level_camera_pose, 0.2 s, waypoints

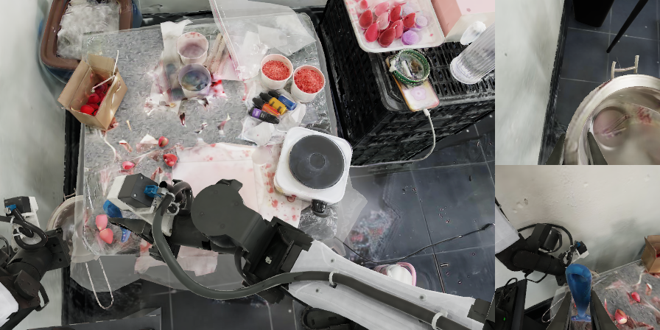R -152 497 75, -95 25 17, 22 16 96, 16. L -353 733 70, -12 82 57, 97 -2 23, 19. Camera 682, 5 96 29, 100 -5 0
R462624269405525517522516596016 L412683268488582557597498523019

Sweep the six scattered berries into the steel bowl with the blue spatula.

R459627270405527518523518596000 L412683267488582557597498523001
